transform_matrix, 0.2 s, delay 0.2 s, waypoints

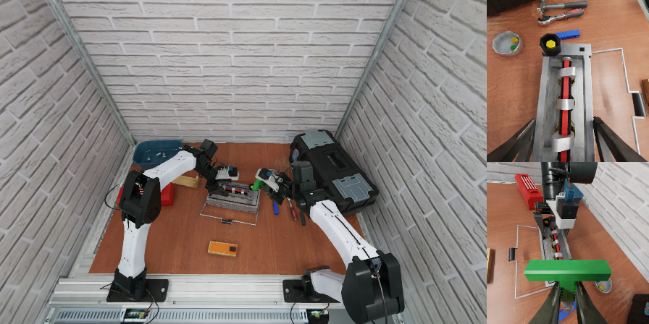R 319 -138 209, 51 68 -53, 86 -44 27, 19. L 376 7 103, -12 -60 -79, -98 19 0, 64. Camera -123 -59 886, 64 0 -77, 0 -100 1
right matrix: 0.054 0.856 0.513 0.319 0.588 -0.443 0.677 -0.138 0.807 0.265 -0.528 0.209; gripper: 0.019
left matrix: -0.153 -0.981 -0.116 0.376 -0.774 0.192 -0.603 0.007 0.614 -0.002 -0.789 0.103; gripper: 0.064

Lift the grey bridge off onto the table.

right matrix: 0.148 0.840 0.521 0.289 0.742 -0.443 0.503 -0.172 0.654 0.312 -0.689 0.163; gripper: 0.000
left matrix: -0.218 -0.976 -0.021 0.387 -0.739 0.179 -0.650 0.010 0.637 -0.126 -0.760 0.180; gripper: 0.023
